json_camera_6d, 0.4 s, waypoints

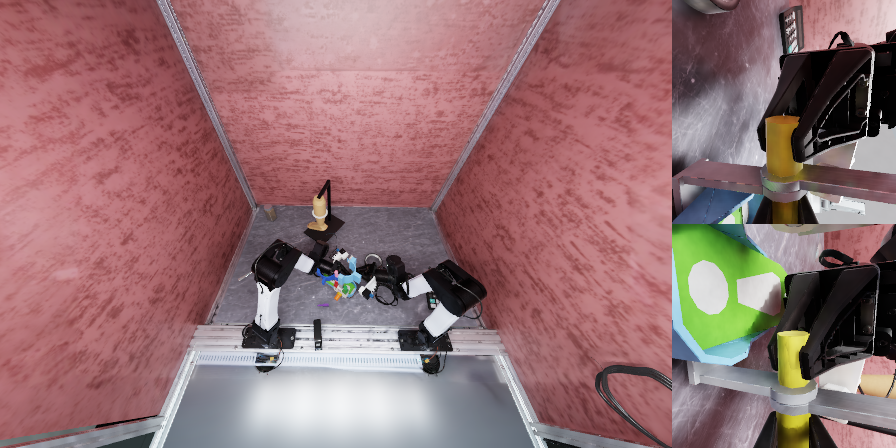R 97 219 865, -88 -4 47, -29 -74 -61, 17. L 60 241 849, 92 39 -6, 16 -52 -84, 14. Camera 873, 1 -64 -77
{"right": {"position": [0.097, 0.219, 0.865], "rotation": [-0.369, 0.671, -0.643, -0.286, -0.740, -0.608], "gripper": 0.017}, "left": {"position": [0.060, 0.241, 0.849], "rotation": [0.360, -0.759, 0.543, 0.162, -0.522, -0.837], "gripper": 0.014}}

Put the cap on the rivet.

{"right": {"position": [0.097, 0.218, 0.863], "rotation": [-0.355, 0.671, -0.651, -0.282, -0.741, -0.610], "gripper": 0.000}, "left": {"position": [0.060, 0.240, 0.848], "rotation": [0.371, -0.755, 0.541, 0.149, -0.527, -0.837], "gripper": 0.000}}
